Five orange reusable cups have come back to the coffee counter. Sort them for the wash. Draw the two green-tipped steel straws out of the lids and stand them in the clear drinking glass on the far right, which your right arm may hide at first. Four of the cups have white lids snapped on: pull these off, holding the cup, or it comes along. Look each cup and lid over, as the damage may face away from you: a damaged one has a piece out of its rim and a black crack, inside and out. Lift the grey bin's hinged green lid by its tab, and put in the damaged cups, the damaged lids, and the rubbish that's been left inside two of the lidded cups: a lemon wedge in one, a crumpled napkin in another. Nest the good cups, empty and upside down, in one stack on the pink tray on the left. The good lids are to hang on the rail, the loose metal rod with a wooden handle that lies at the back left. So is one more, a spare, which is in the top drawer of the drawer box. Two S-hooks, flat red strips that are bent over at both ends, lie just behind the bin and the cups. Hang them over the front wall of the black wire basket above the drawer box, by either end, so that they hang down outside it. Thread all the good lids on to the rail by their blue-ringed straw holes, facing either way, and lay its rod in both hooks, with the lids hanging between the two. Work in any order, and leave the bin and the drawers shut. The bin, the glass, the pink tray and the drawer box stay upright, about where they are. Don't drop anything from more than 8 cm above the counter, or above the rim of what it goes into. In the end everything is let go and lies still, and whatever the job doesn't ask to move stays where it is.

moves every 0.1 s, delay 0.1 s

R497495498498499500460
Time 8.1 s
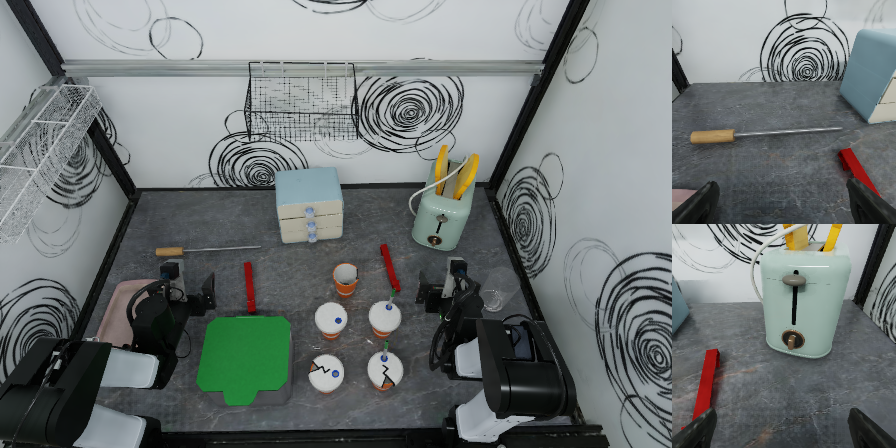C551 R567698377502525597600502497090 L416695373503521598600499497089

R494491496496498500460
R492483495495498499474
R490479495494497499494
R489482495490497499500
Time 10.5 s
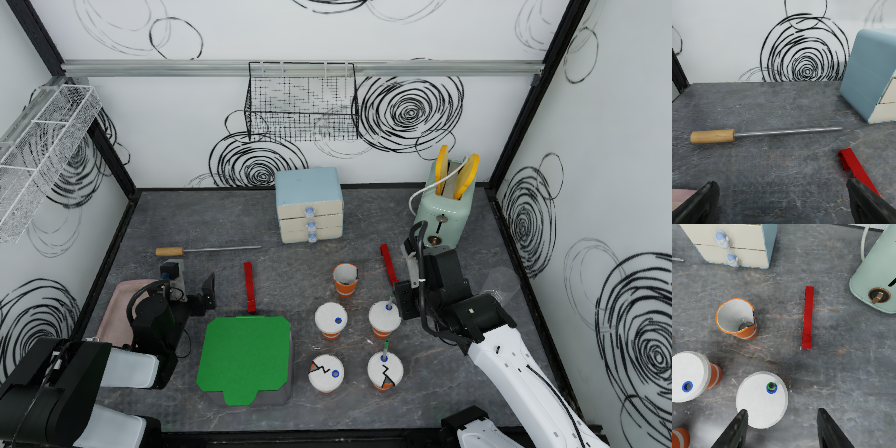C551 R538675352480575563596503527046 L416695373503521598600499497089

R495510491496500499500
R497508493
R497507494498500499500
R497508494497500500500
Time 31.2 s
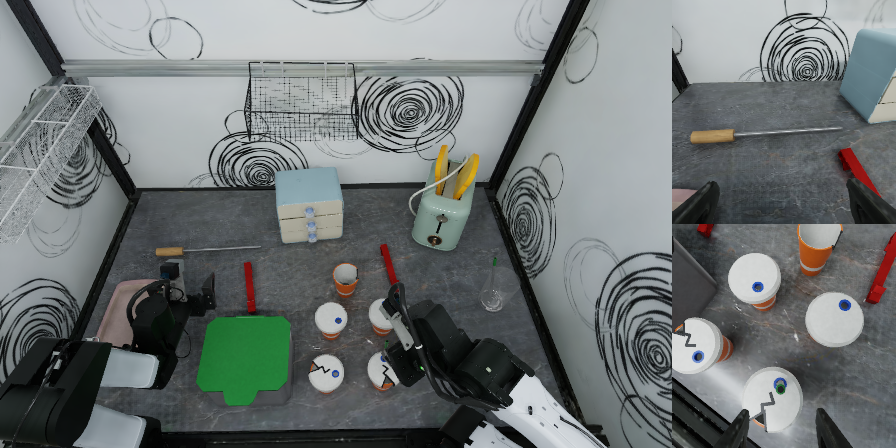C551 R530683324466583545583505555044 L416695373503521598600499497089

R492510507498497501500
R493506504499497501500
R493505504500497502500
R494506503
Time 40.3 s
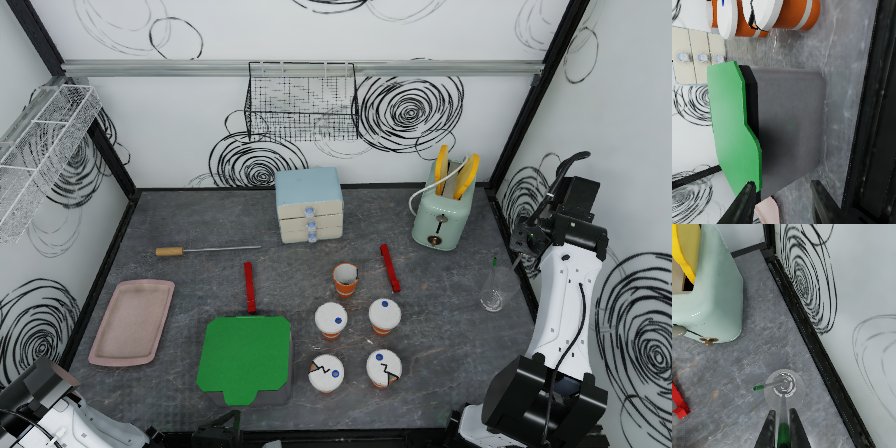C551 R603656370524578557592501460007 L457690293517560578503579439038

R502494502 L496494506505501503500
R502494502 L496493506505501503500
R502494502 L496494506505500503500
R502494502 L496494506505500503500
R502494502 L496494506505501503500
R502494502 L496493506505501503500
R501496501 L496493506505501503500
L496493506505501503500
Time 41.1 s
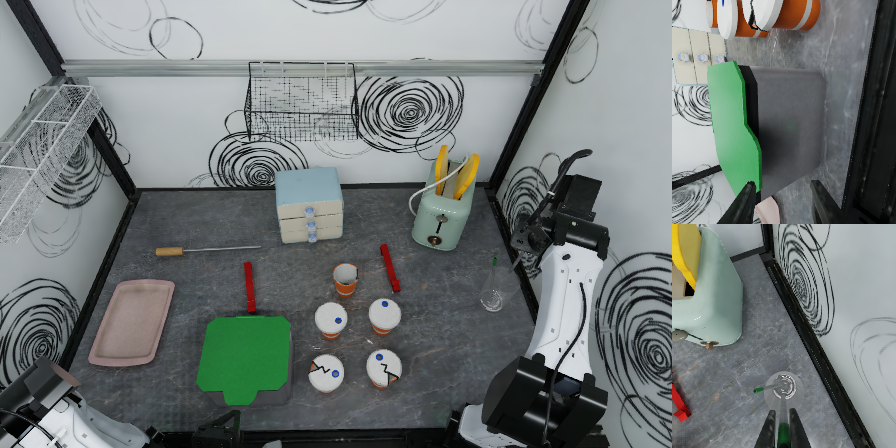C551 R603655370526577558591501459007 L457690293517560578503579439038

L496493506505501503500
L496493506505501503500
L496494505505500502500
L497496504504500502500
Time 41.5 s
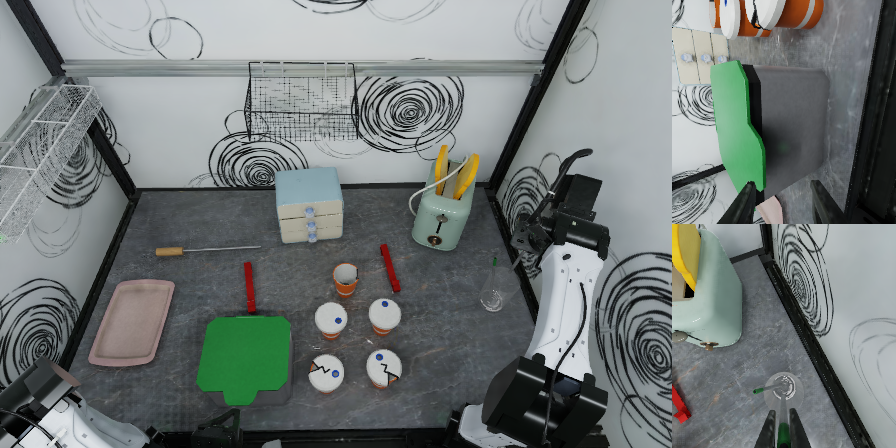C551 R603655370526577558591501458007 L457689294517558580502581441038

L498497503
L499499502
hold
hold
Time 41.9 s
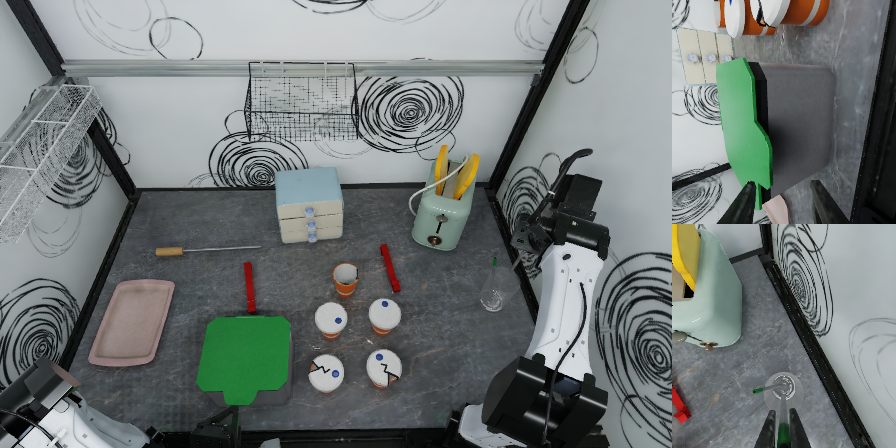C551 R603655370526577558591501458007 L456688294517557581501582442038

R499508501 L499502509
R498516502 L499504518
R498529502 L500506526500499500500
R497540500 L503507527
R496541499 L507506522499502497500
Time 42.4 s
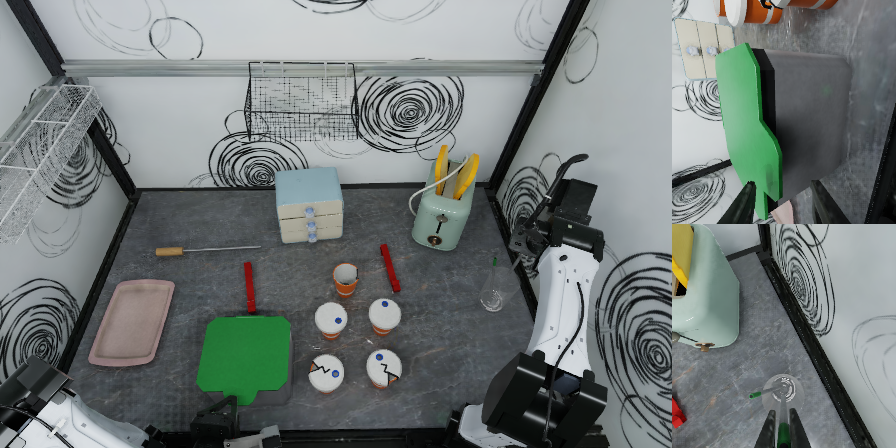C551 R604661371526578557591501458007 L454689300513556582501583444038

R497536500503499498494 L510506516499503498500
R498519502505499497494 L511504508499503498500
R499515503505498497494 L511502503500503497500
R499513504505499498494 L509501500500503497500
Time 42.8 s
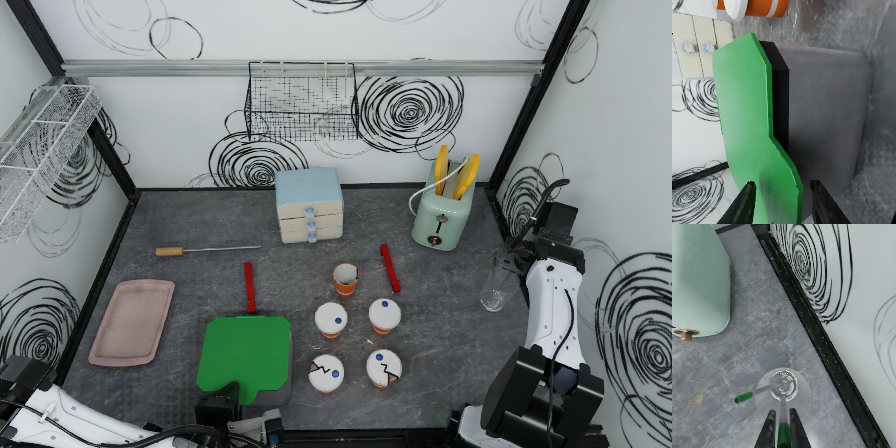C551 R603674370525580555590501457007 L454691306513556582500582443038

R498518501503499498494 L506500500500501497500
R497515499 L505500500499501497500
R497512499 L504500500499500497500
R497511500502498499494 L504500500499500497500
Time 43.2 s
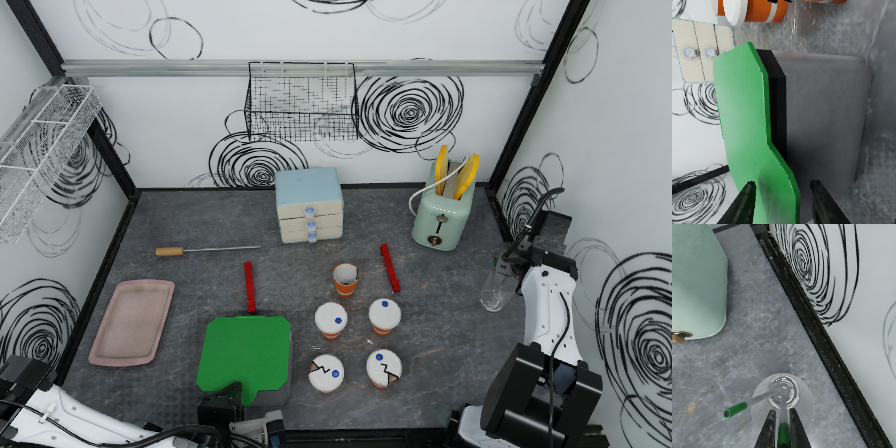C551 R604678371526578557590501457007 L455691306514556582499583444038

R496512499 L504500500499500497500
R496513498 L504500500499500497500
R496512498 L504500500499500497500
R496509497 L504500500499500497500
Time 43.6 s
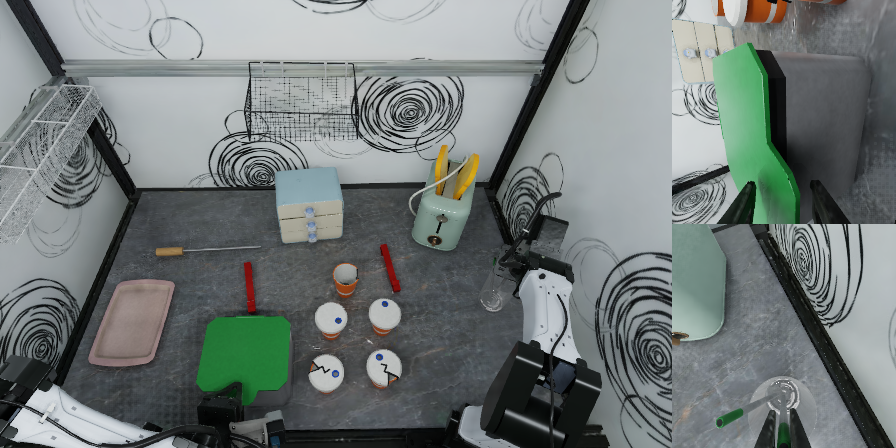C551 R604681371527577557590501457007 L455691306514556582499583444038

R496510497 L504500500499500496500
R496511497 L504500500499500497500
R496512497 L503500500
R496510497
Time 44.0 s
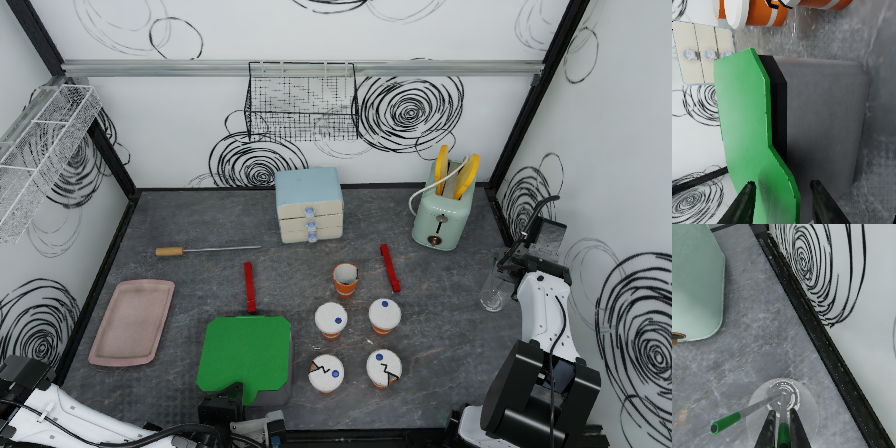C551 R604683372527577558590501457007 L456691306515556581500582443038

R496507497
R496507497
R495507496
R495508496
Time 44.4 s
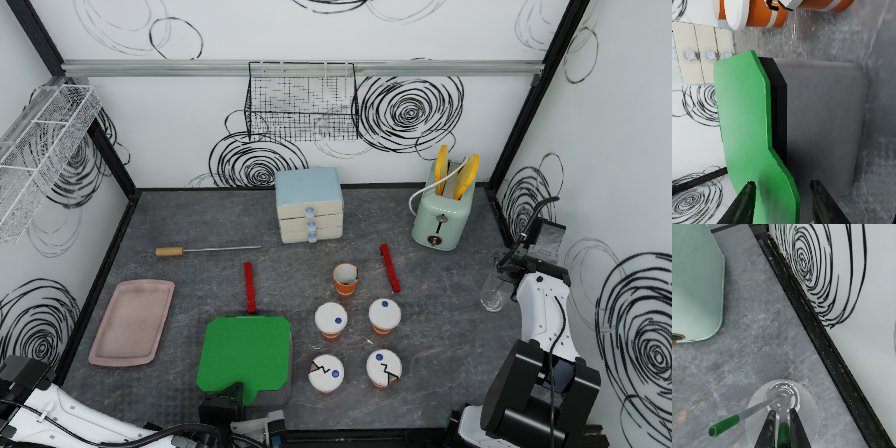C551 R604683372527576559590501457007 L456691306515556581501582443038

R495508495
R495508496
R495508495
R495507496
R495508495
R495508495
R495507496
R495507496
R495507496499499500540 L499493501498501499488
